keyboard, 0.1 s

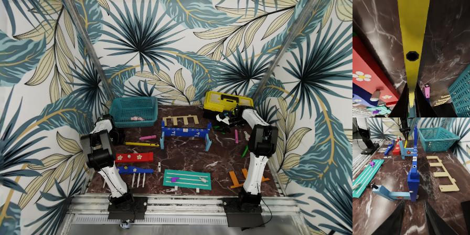R 270 755 533, -86 50 0, 0 -1 100, 40. L -331 844 462, 19 98 9, 4 -10 99, 12. Camera 893, 2 78 63, 100 -2 0

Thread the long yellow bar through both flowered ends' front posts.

L> r1 x12
